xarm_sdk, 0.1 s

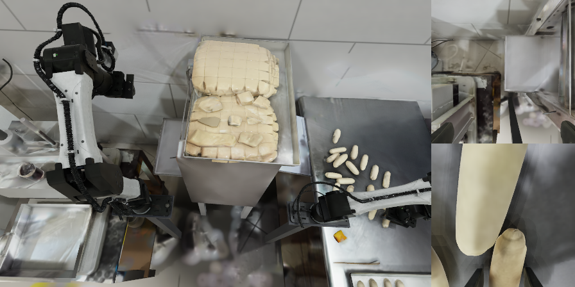R 36 -675 16, 0 1 -100, -40 -92 -1, 35. L 273 363 487, 45 2 -89, 1 -100 -2, 94. Camera -183 43 1047, 46 2 -89, 5 -100 0
right.set_servo_cartesian([35.6, -675.1, 16.3, -179.3, 0.3, -23.7])
right.set_gripper_position(314)
left.set_servo_cartesian([272.9, 362.8, 487.0, -179.0, -26.8, 0.4])
left.set_gripper_position(850)

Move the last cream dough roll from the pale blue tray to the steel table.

right.set_servo_cartesian([35.3, -674.1, 53.7, -179.2, 0.5, -23.7])
right.set_gripper_position(322)
left.set_servo_cartesian([272.8, 362.7, 487.2, -179.0, -26.9, 0.4])
